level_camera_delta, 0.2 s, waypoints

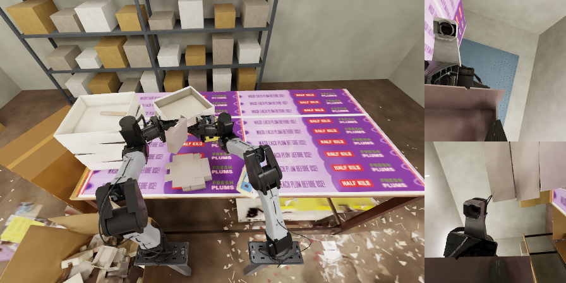R -133 587 575, -100 -7 0, -7 98 -17, 0. L -163 511 550, 83 -2 55, -19 -95 25, 1. Camera 860, -2 76 65, 100 2 0

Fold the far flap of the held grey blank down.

R491495483501500500500 L500500500500500500499
